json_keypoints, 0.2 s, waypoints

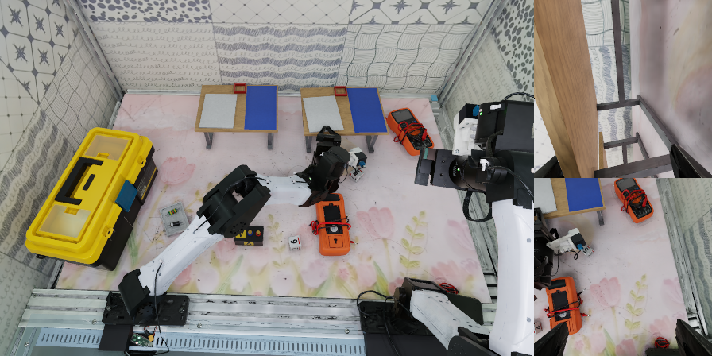R 227 -334 313, 56 -9 -82, -15 -99 1, 92. L 491 -143 74, 98 -4 -19, -19 5 -98, 82. Camera -143 -3 863, 53 3 -85, 3 -100 -2
{"right": {"points": [159.0, -323.3, 411.8, 234.8, -278.8, 312.7, 218.4, -389.8, 313.9]}, "left": {"points": [373.0, -138.9, 97.2, 480.7, -140.9, 23.7, 500.5, -145.8, 124.1]}}

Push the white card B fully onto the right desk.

{"right": {"points": [159.1, -323.3, 411.8, 234.8, -278.7, 312.7, 218.4, -389.9, 313.9]}, "left": {"points": [370.0, -140.3, 124.4, 478.7, -144.2, 48.7, 497.7, -146.4, 159.2]}}
